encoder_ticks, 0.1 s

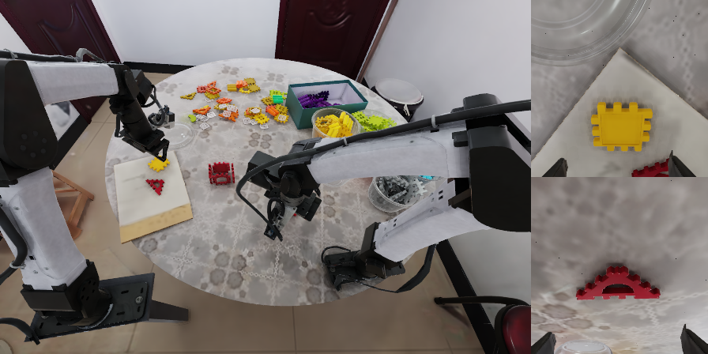R joints 54 88 48 -51 21 -86, 185 -158 49, 28 -21 -94, 63 77 1, 91. L joints -10 120 93 -63 1 25, 395 239 57, 1 -1 -100, -57 -82 0, 71. Camera -79 -1 563, 56 -15 -81, -15 -99 8
2666,3049,2592,1469,2287,1072,91,1931,3415,3109,1333,2059,2333,71

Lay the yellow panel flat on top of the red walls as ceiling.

2666,3049,2592,1469,2287,1072,91,1927,3414,3074,1375,2067,2334,70
